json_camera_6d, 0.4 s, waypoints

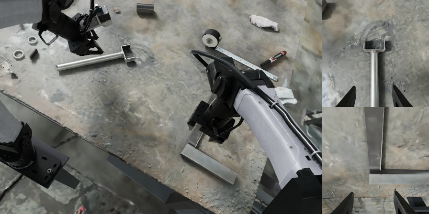R 113 72 675, -20 47 86, 86 51 -8, 56. L -197 -194 743, 48 16 86, 34 87 -35, 51. Camera 716, 15 -39 -91
{"right": {"position": [0.113, 0.072, 0.675], "rotation": [0.476, -0.720, 0.505, 0.857, 0.508, -0.083], "gripper": 0.056}, "left": {"position": [-0.197, -0.194, 0.743], "rotation": [0.810, -0.458, -0.365, 0.337, 0.874, -0.349], "gripper": 0.051}}

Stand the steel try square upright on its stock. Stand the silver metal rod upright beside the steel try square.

{"right": {"position": [0.101, 0.104, 0.748], "rotation": [0.475, -0.719, 0.507, 0.858, 0.506, -0.086], "gripper": 0.056}, "left": {"position": [-0.208, -0.166, 0.806], "rotation": [0.810, -0.458, -0.367, 0.338, 0.875, -0.346], "gripper": 0.051}}
